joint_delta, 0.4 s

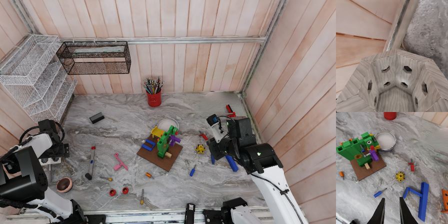R joints 13 48 62 -58 -10 -12, 232 -230 240, 60 31 -74, 47 -88 1, 19. L joints 23 92 56 -31 -26 9, 281 513 58, 10 53 -84, 35 -81 -47, 107. Camera -115 -55 858, 63 -1 -77, -3 -100 -1

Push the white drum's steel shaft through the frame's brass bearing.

R500500500500500500501 L501502493514513506501
